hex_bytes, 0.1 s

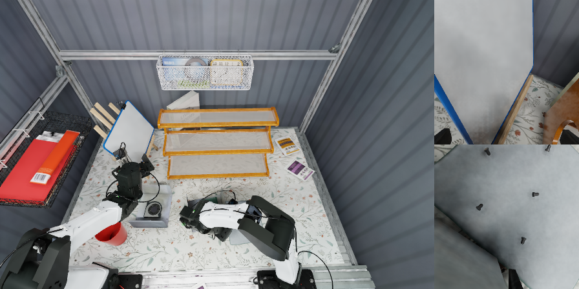R 49 860 273, 43 87 25, 72 -16 -67, 11. L -329 689 477, -31 28 91, 90 -21 38, 92. Camera 880, 1 77 64, 100 -1 0

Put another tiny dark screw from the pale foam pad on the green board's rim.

800800800800800800E2B800800800800800800000
